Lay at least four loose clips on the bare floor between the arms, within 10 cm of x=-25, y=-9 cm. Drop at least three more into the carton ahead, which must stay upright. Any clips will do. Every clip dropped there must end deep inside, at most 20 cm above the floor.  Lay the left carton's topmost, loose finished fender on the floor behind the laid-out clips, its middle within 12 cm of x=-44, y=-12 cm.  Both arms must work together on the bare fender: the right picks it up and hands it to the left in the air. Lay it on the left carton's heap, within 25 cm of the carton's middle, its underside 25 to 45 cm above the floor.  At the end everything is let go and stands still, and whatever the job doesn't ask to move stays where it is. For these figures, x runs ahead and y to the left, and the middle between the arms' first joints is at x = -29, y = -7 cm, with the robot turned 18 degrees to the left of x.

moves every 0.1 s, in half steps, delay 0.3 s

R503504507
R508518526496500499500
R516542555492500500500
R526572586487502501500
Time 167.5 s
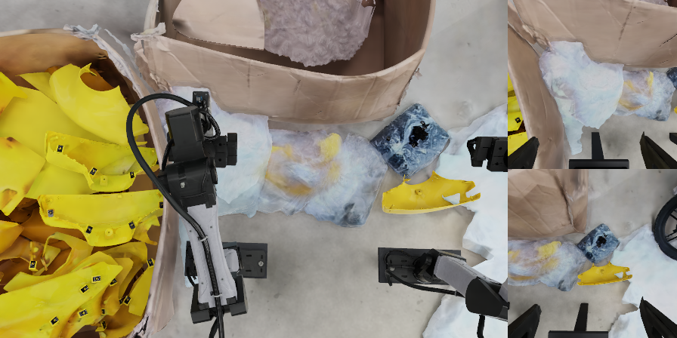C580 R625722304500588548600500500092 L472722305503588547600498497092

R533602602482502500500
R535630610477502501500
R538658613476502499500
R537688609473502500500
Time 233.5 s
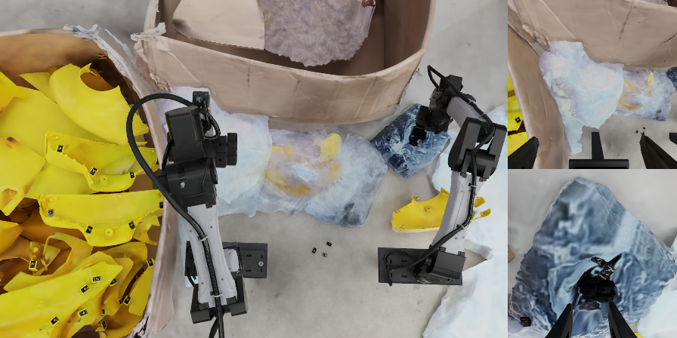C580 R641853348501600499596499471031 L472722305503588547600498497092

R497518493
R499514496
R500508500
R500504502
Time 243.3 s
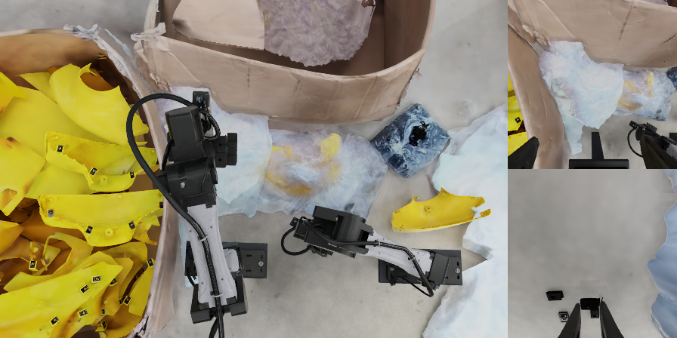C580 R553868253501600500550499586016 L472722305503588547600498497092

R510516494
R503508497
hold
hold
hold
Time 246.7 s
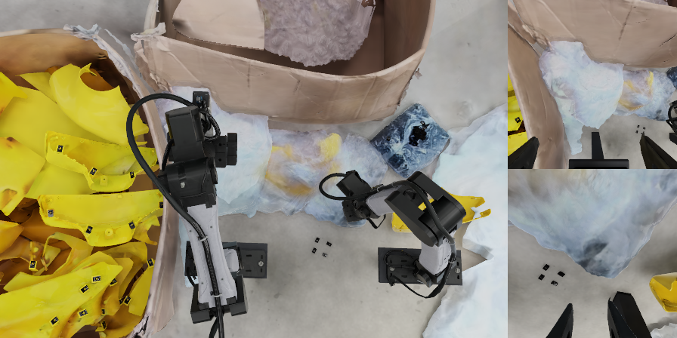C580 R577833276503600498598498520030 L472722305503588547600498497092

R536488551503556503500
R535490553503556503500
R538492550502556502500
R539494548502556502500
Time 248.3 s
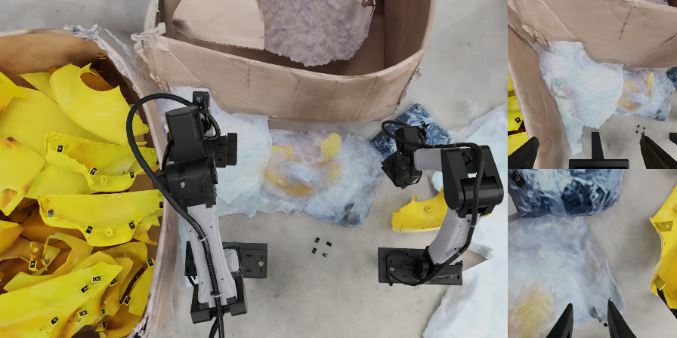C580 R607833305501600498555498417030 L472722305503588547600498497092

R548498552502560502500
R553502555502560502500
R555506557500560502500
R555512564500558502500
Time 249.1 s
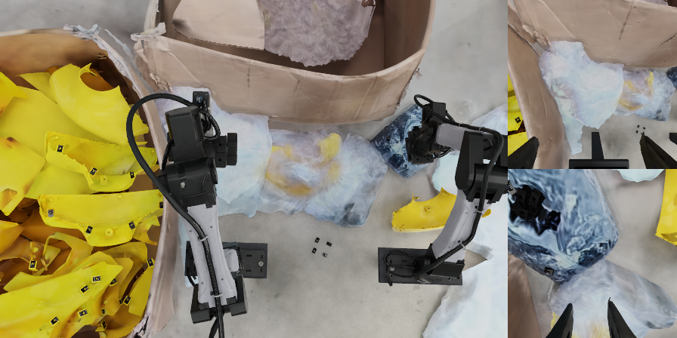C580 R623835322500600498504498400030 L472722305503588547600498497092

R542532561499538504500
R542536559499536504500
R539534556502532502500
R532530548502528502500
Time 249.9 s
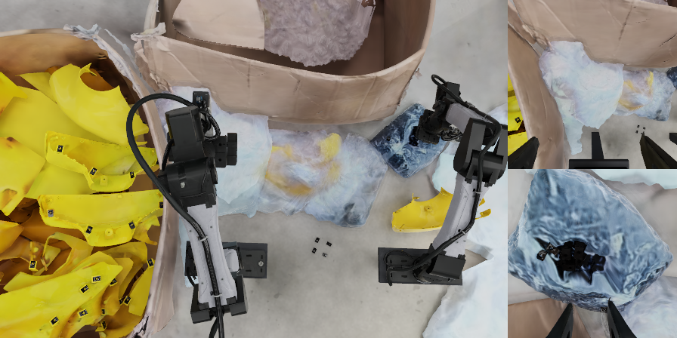C580 R636846341500600499470499405030 L472722305503588547600498497092

R510520510499510504500
R507518506499510504500
R507514506499508504500
R508512508500508502500
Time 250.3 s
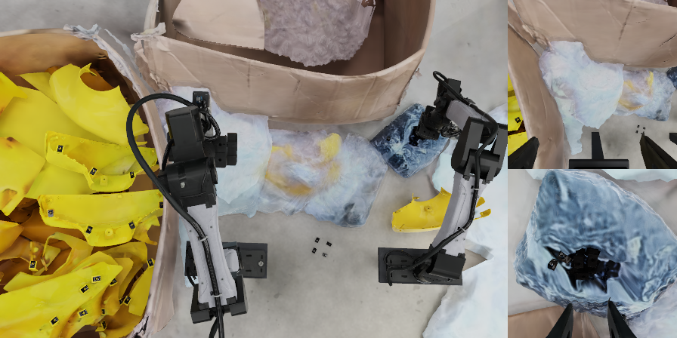C580 R638850344500600499466499406030 L472722305503588547600498497092

R508512508500508502500
R509512506499508504500
R508508502499506504500
R506504499499506504500
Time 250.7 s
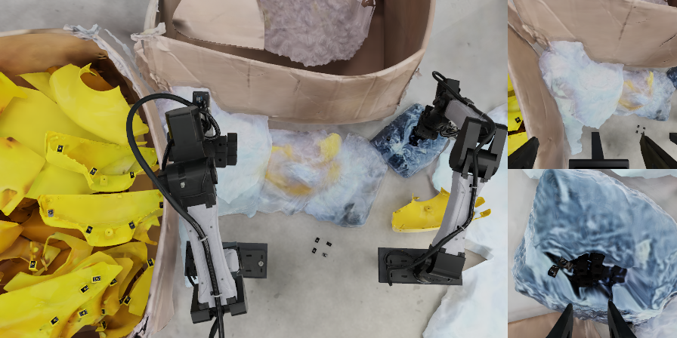C580 R639852346500600499464499407030 L472722305503588547600498497092

R504500499
hold
hold
hold
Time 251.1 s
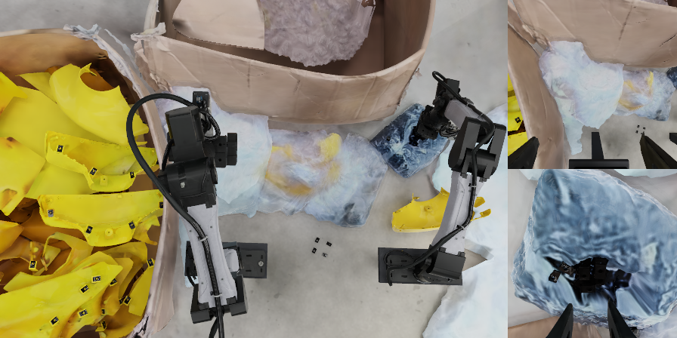C580 R639853346499600499463499407030 L472722305503588547600498497092

hold
hold
hold
hold
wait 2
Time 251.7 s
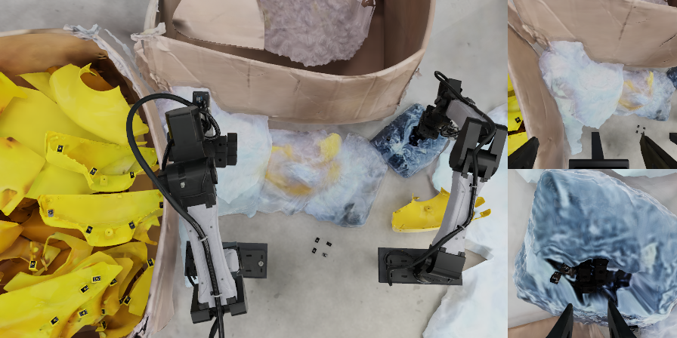C580 R639853346498600499461498408030 L472722305503588547600498497092

R499504504
R496508507
R497514505
R496516501
R496514501
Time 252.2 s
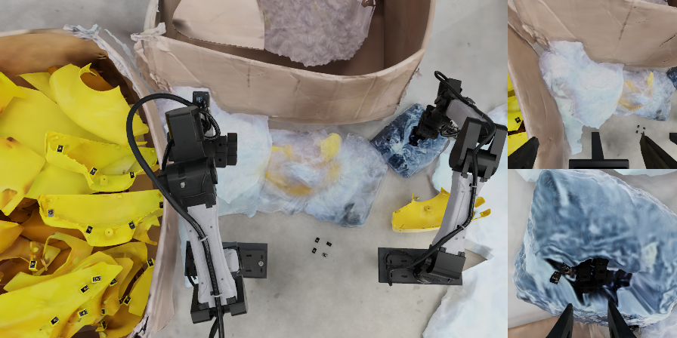C580 R640854347498600499461498408030 L472722305503588547600498497092

R495514503
R497512505
R497510505
R495508503
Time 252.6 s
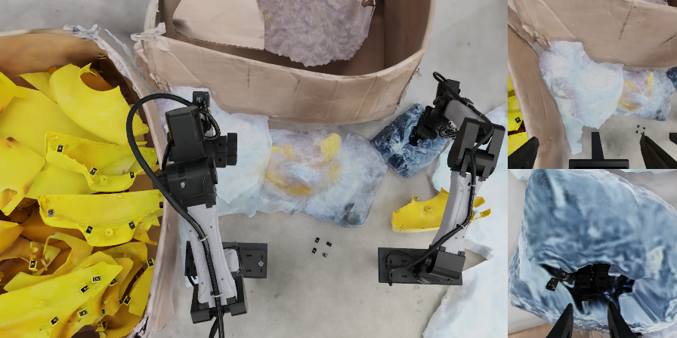C580 R639857346498600498461497408030 L472722305503588547600498497092

R497504505
R497502505
R497500505
R497500505
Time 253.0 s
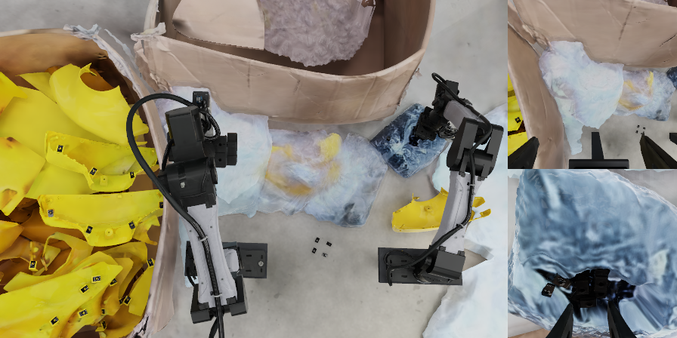C580 R639858346498600497461496408030 L472722305503588547600498497092

R497500505
R497500505
R497500503
hold
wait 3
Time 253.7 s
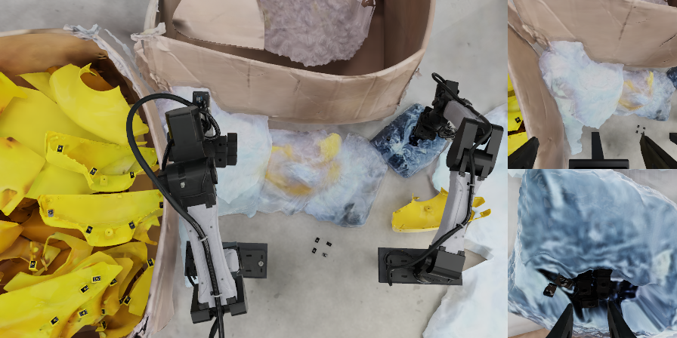C580 R640858346498600498461497408030 L472722305503588547600498497092

R500506500
R500512500
R500512500
R500506500
R502500502500500498481
R501498504500500498481
R500500502500500498491
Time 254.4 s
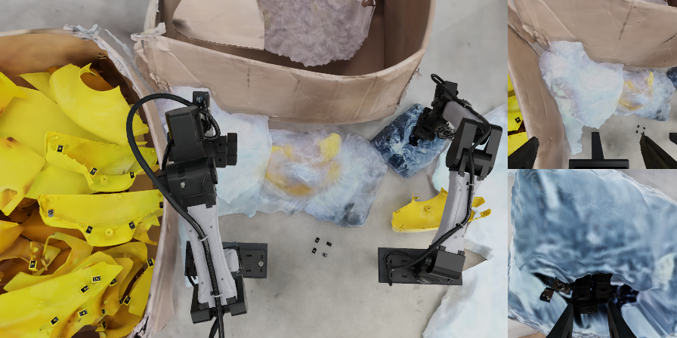C580 R639860346498600497461497408030 L472722305503588547600498497092

hold
hold
hold
R504480517505500497506
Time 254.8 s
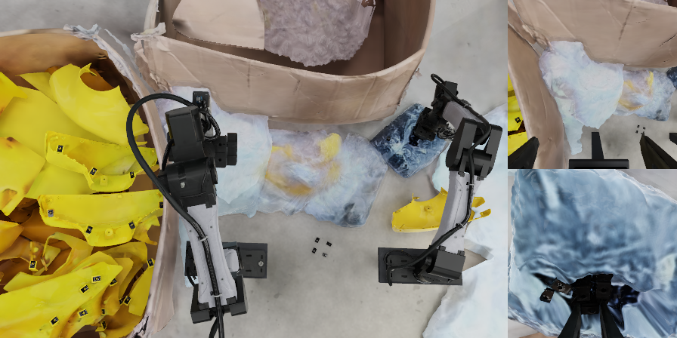C580 R639860346498600498460497408016 L472722305503588547600498497092

R507460532509498496500
R511446541513498497500
R512434548515498495500
R512408540513498497500
R509380535513498497500
R502366509504498499500
R495370476494498501500
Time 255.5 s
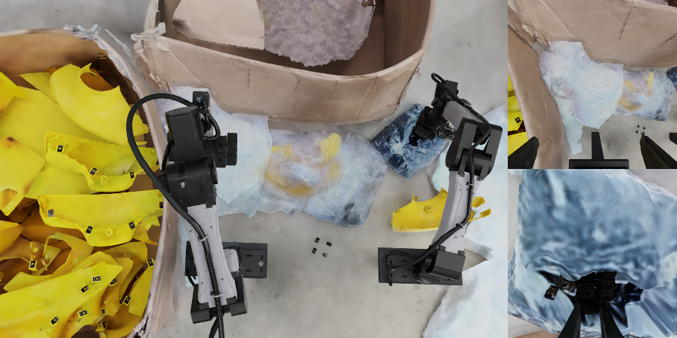C580 R640858348498600500460499408016 L472722305503588547600498497092

R495412474494500501500
R499448487
R499470494
R499474494
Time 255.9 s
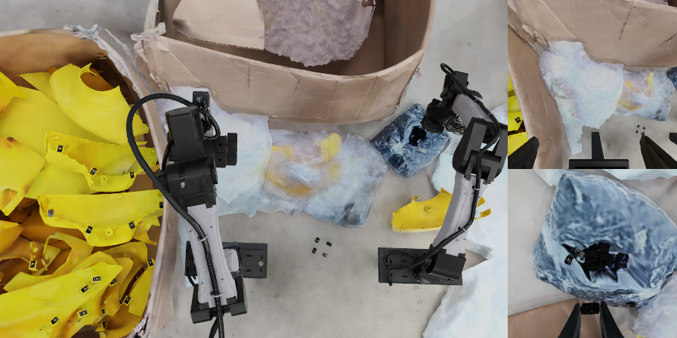C580 R640841347498600499460498408016 L472722305503588547600498497092

R501472496
R502472502
R503476507
R503486505
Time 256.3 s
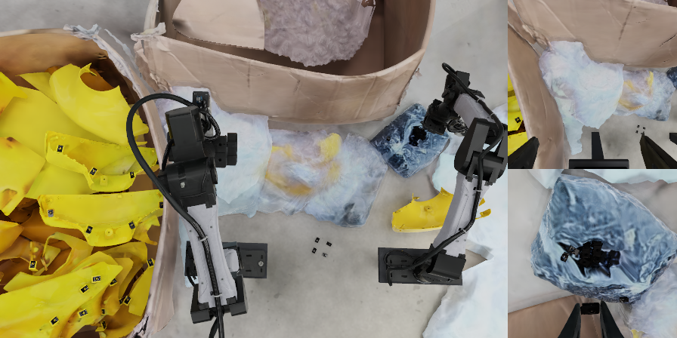C580 R639840346498600497460497408016 L472722305503588547600498497092

hold
R501504496
R501504496
R501504496
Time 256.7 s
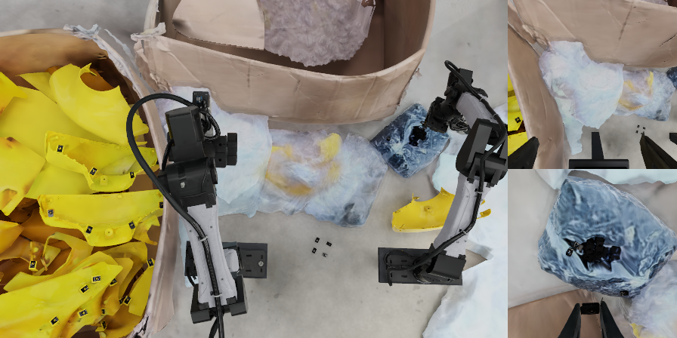C580 R640837347498600499460499408016 L472722305503588547600498497092

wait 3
R500484500503490497500
R498468500506482493500
R498438502511468486500
R497416512518458482500
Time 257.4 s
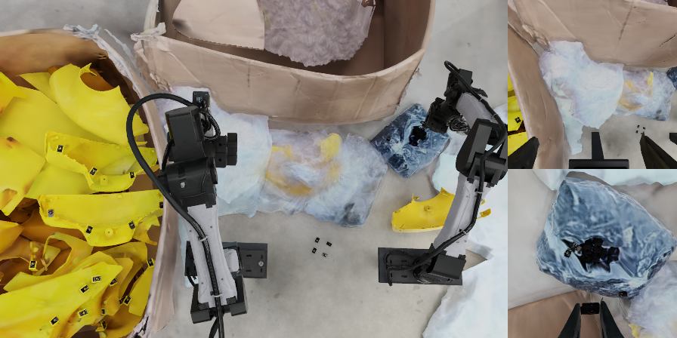C580 R639837346498600498461497408016 L472722305503588547600498497092

R497408512521452478500
R498412508519448478500
R498420502515448477500
R498424500515446477500
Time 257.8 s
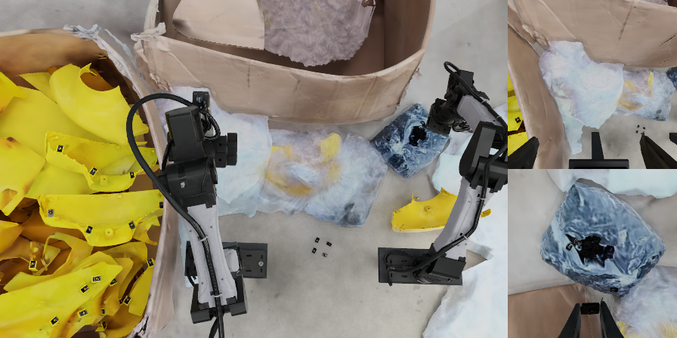C580 R639826345505600506476508403016 L472722305503588547600498497092

R498424500516446475500
R498420502516446475500
R496420501516446475500
R495422503516446475500
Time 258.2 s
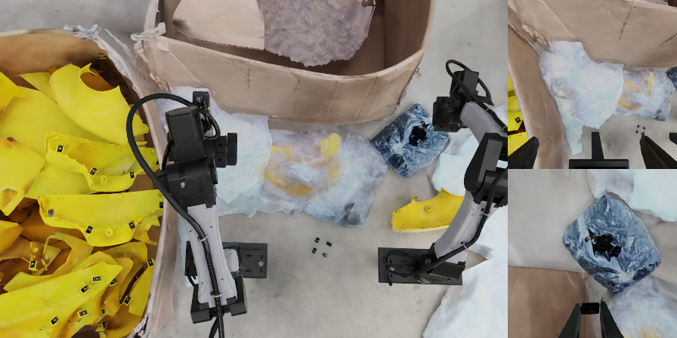C580 R638813345513597519501519402016 L472722305503588547600498497092

R493422503514446474500
R491422504514446474500
R488420506514446474500
R486418507516446475500
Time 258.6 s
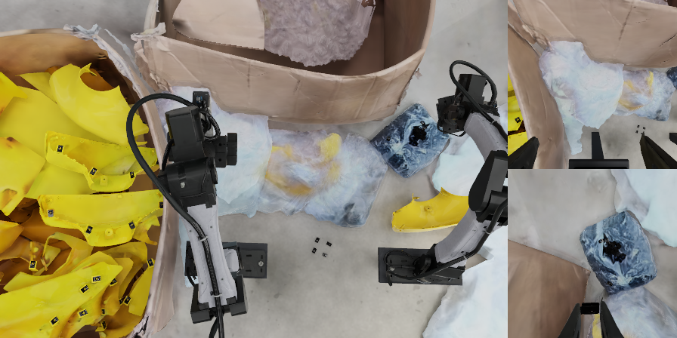C580 R637799345518593533527527408016 L472722305503588547600498497092

R482416508516444475500
R477416509516444475500
R473414512516444475500
R466412515515442477500
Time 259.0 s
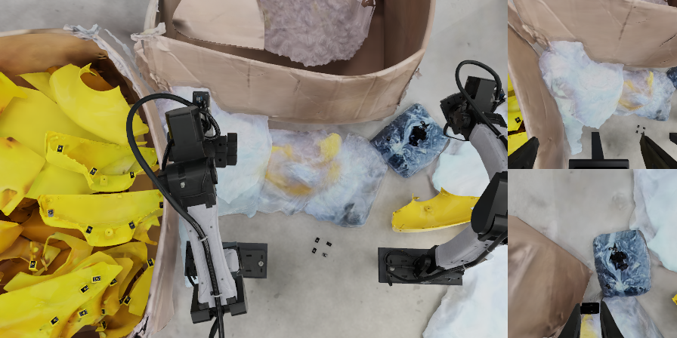C580 R636785345520587546552530420016 L472722305503588547600498497092

R461410518515442479500
R457410519517442479500
R452404524517442479500
R446394531519440478500
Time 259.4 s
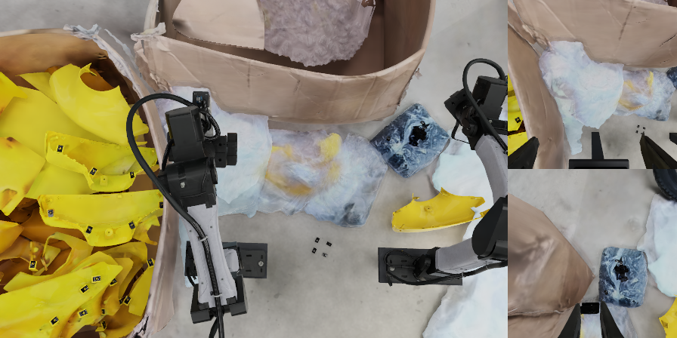C580 R634770346519579558573528438016 L472722305503588547600498497092

R442382540521440478500
R439374544523440479500
R432374548525440479500
R427378553525442479500
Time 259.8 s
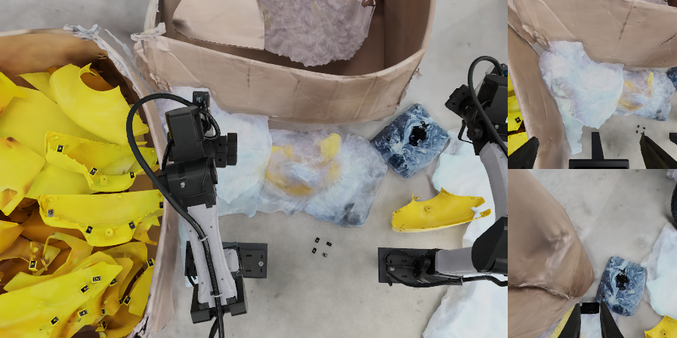C580 R629759347513575565587523457016 L472722305503588547600498497092

R421400558523446481500
R422422563520452484500
R424452563514458485500
R425486569507464487500
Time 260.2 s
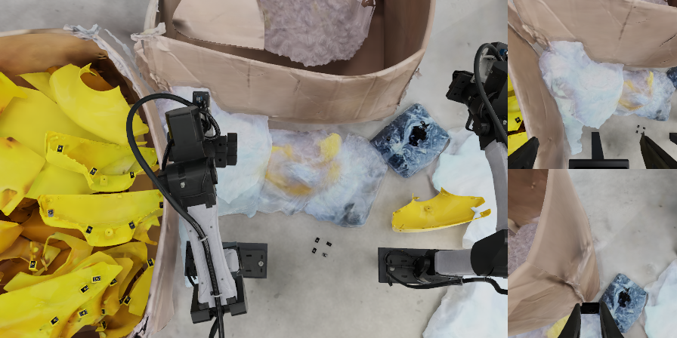C580 R619738354501564576598515486016 L472722305503588547600498497092

R424498573504468491500
R426502576504472493500
R427508578504476493500
R428512576505480495500
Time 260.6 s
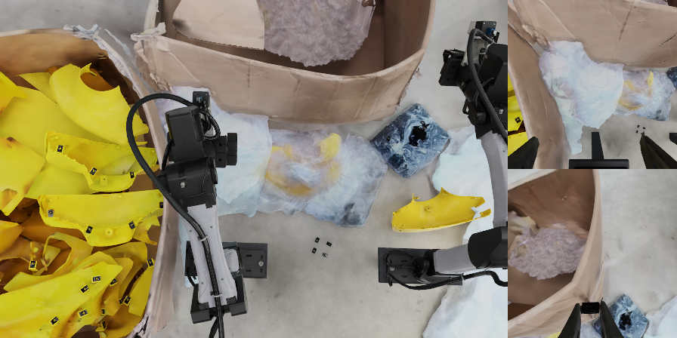C580 R608732363493559580600508503016 L472722305503588547600498497092

R435518571503482495500
R450516557503486497500
R462512553503490497500
R467510548503492497500
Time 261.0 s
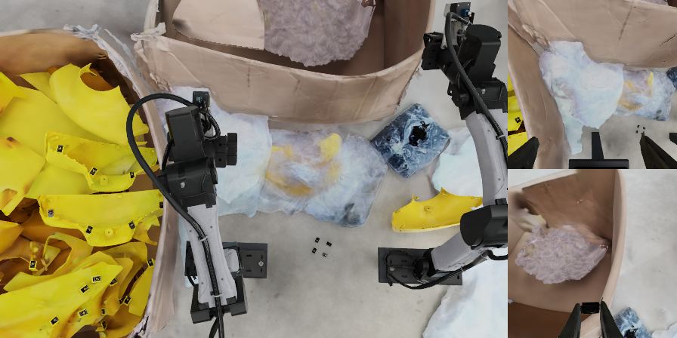C580 R597733373487558580599505513016 L472722305503588547600498497092

R467512546503492497500
R469518538501492496500
R474518535501492496500
R478516532500494498500
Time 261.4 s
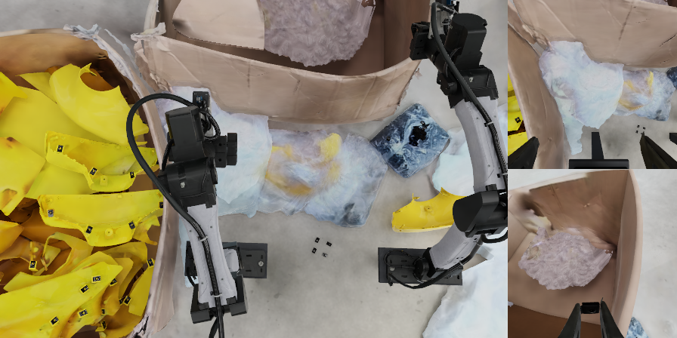C580 R592733379485557581599504516016 L472722305503588547600498497092

R479516530500494498500
R479516530500494498500
R479518530500494498500
R479518528500494498500
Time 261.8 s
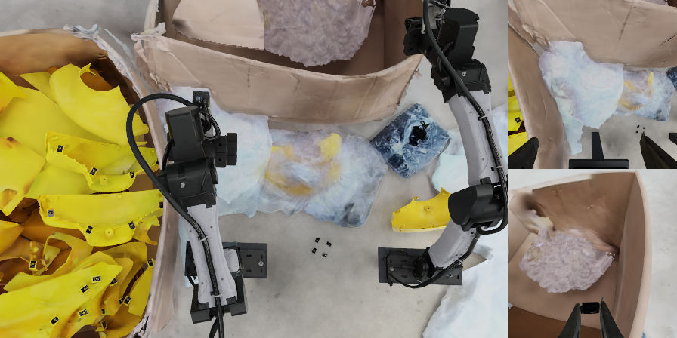C580 R590733382484557581598503518016 L472722305503588547600498497092

R485518523500494498500
R487516520
R490516518
R490516518
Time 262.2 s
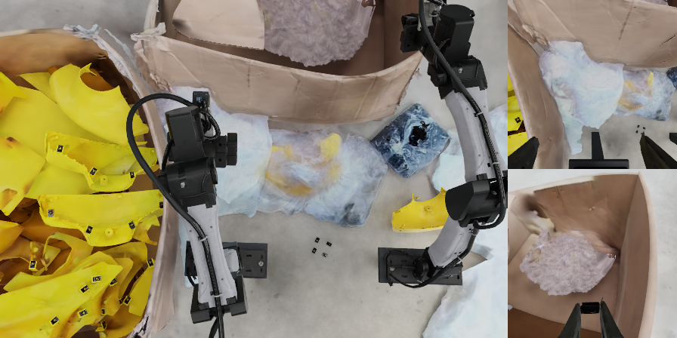C580 R588734384483556581598502519016 L472722305503588547600498497092

R490516518
R490516518
R491514514
R492506508
R493496503
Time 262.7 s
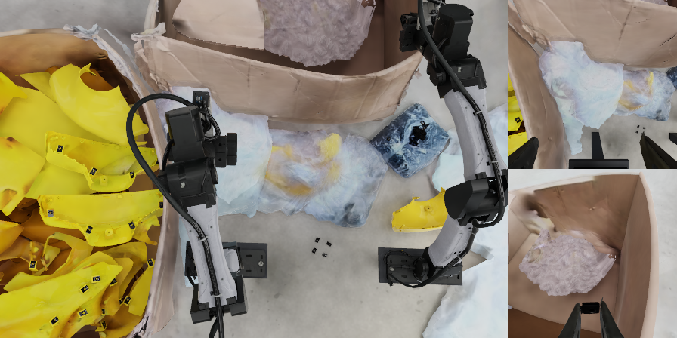C580 R588735385483557581598502519016 L472722305503588547600498497092

R496492501
R498494502
R498494500
hold
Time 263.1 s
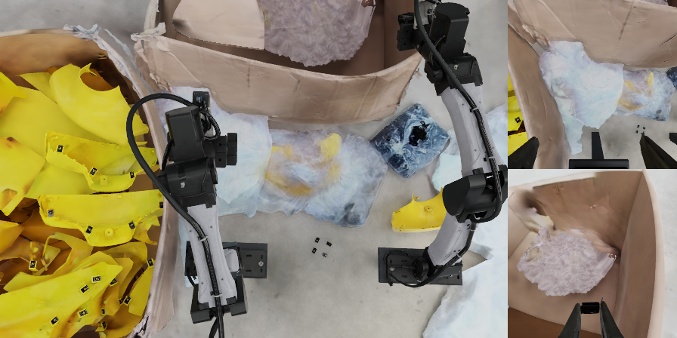C580 R587736386483557580598501520016 L472722305503588547600498497092

hold
hold
hold
hold
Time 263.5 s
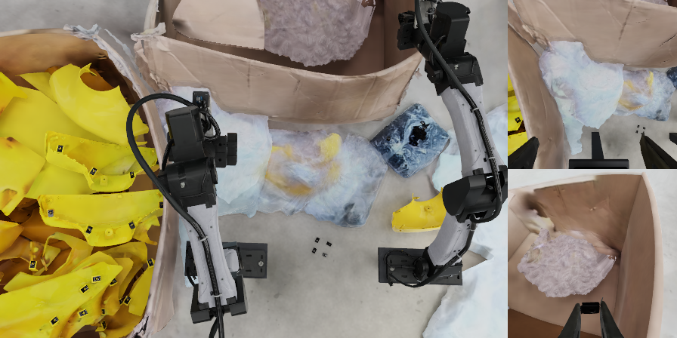C580 R587735386483556581598501520016 L472722305503588547600498497092

hold
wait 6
R500502498498500500514
R500502500498500500507
hold
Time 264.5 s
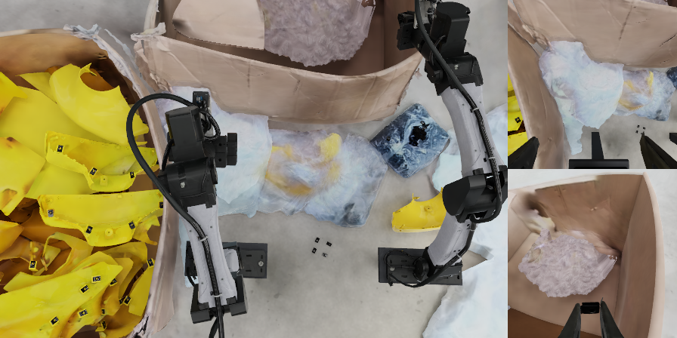C580 R587735386482556581598501521016 L472722305503588547600498497092

hold
hold
hold
hold
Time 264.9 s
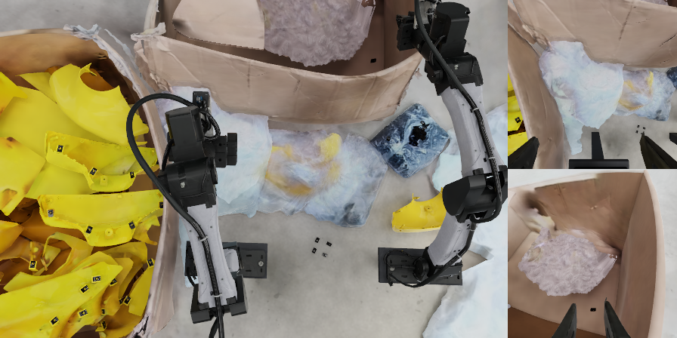C580 R587736386482557580598501521024 L472722305503588547600498497092

R518502482500504502500
R537500461497508503500
R555498438497510505500
R570470427503514507500
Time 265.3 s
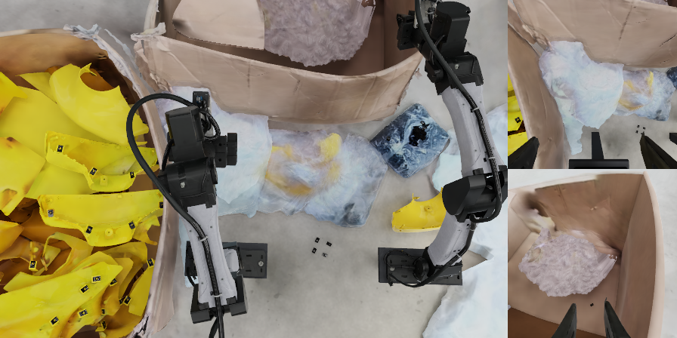C580 R587735386482557581598501521024 L472722305503588547600498497092

R578448425506516510500
R577450423506516510500
R572466424504516511500
R570482425500516510500
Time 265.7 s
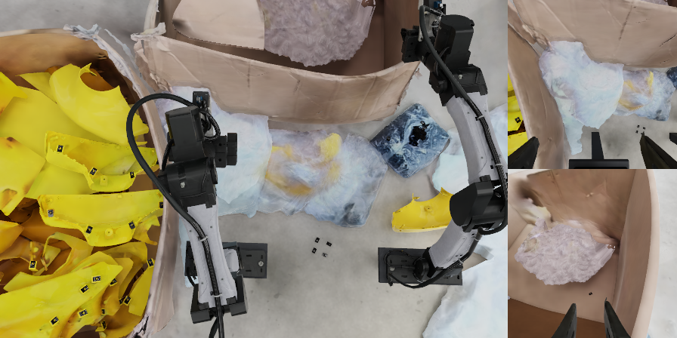C580 R595739377485560578599503516024 L472722305503588547600498497092

R571498428497522514500
R571506430498526516500
R569512431498528516500
R565524437496532518500
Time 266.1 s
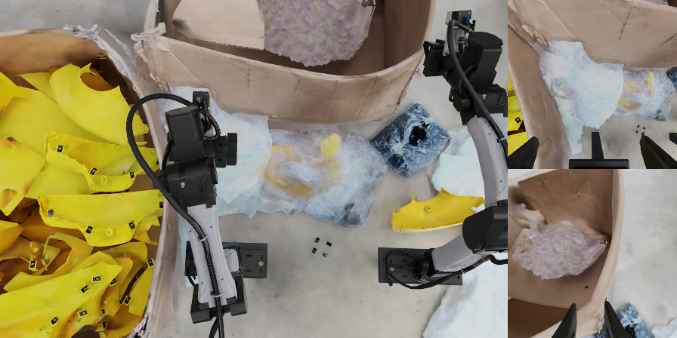C580 R605737366489561579599507508024 L472722305503588547600498497092

R564534443496536520500
R562548450493542521500
R561556454493546523500
R560562460491550523500
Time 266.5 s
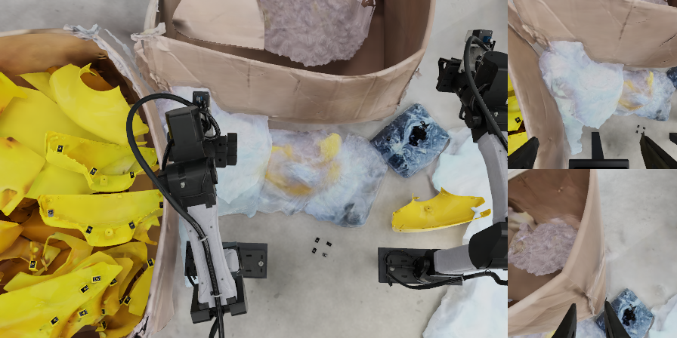C580 R614742357495563578599516494024 L472722305503588547600498497092

R562564461491554523500
R561566465493556523500
R561572466491556523500
R558580470489556522500
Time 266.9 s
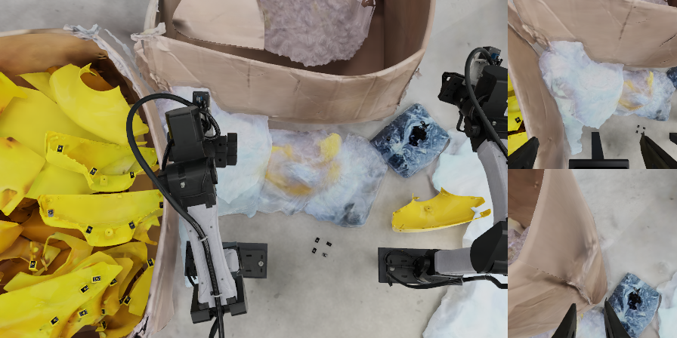C580 R621753353502568573593526474024 L472722305503588547600498497092

R557590474487558522500
R555602475485558523500
R555606475483560523500
R552600479485560523500
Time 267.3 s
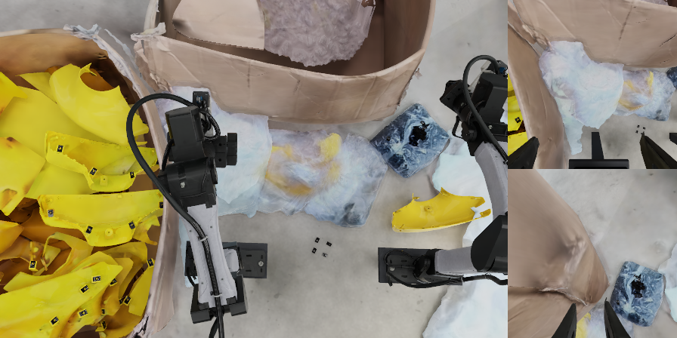C580 R626763351510572569581535452024 L472722305503588547600498497092

R549596480485560523500
R547590484487560522500
R548584488489562522500
R546574498489562520500
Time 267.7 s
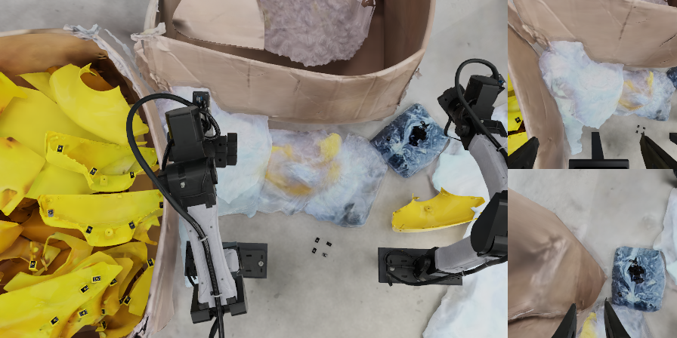C580 R631779349516580558561538430024 L472722305503588547600498497092

R545566502492562519500
R542564505492560519500
R540566503492560519500
R540566505492560519500
